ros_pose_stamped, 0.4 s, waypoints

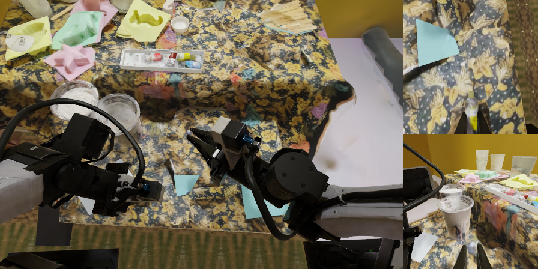R 245 39 143, 59 80 -3, 80 -59 0, 9. L 157 158 16, -10 -53 -84, -99 17 1, 10. Camera 71 40 562, 39 -3 -92, -3 -100 2
right_pose: {position: {x: 0.2454, y: 0.0389, z: 0.1430}, orientation: {x: -0.640, y: -0.322, z: -0.622, w: 0.315}}
right_gripper: {position: 0.0094}
left_pose: {position: {x: 0.1569, y: 0.1583, z: 0.0155}, orientation: {x: 0.620, y: -0.732, z: 0.178, w: 0.219}}
left_gripper: {position: 0.0097}

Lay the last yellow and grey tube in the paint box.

right_pose: {position: {x: 0.2455, y: 0.0390, z: 0.1429}, orientation: {x: -0.640, y: -0.322, z: -0.622, w: 0.315}}
right_gripper: {position: 0.0041}
left_pose: {position: {x: 0.1635, y: 0.1555, z: 0.0332}, orientation: {x: 0.608, y: -0.739, z: 0.214, w: 0.197}}
left_gripper: {position: 0.0056}
